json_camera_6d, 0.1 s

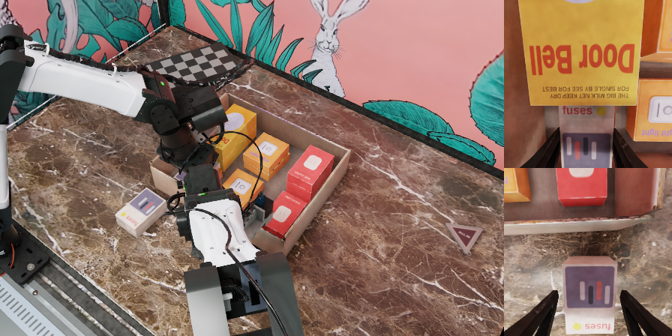R -26 173 846, 19 45 88, 80 45 -40, 76. L -117 2 1003, 16 44 89, 83 43 -36, 56. Camera 813, 0 -65 -76
{"right": {"position": [-0.026, 0.173, 0.846], "rotation": [0.571, -0.774, 0.274, 0.799, 0.449, -0.399], "gripper": 0.076}, "left": {"position": [-0.117, 0.002, 1.003], "rotation": [0.538, -0.790, 0.293, 0.827, 0.429, -0.362], "gripper": 0.056}}

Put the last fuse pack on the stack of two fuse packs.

{"right": {"position": [-0.026, 0.168, 0.841], "rotation": [0.571, -0.774, 0.273, 0.799, 0.449, -0.400], "gripper": 0.076}, "left": {"position": [-0.120, -0.022, 0.972], "rotation": [0.539, -0.789, 0.295, 0.827, 0.431, -0.360], "gripper": 0.050}}
